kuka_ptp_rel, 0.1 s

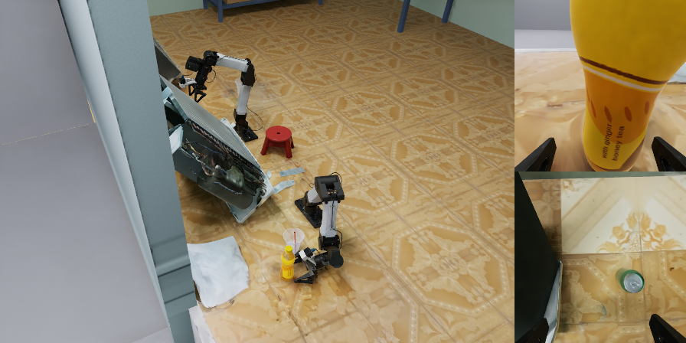R joints -14 77 97 -83 -6 -11, 278 -437 303, 45 1 -89, -2 -100 -2, 95. L joints 72 122 44 31 76 43, 266 670 37, 97 -15 -17, -14 -99 4, 90. Camera 871 1538 1460, -34 -69 -64, -89 45 0

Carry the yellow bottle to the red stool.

L: PTP_REL {A1 -1.04, A2 0.76, A3 0.22, A4 2.26, A5 -0.05, A6 -1.75}
L: GRIP(81.0)
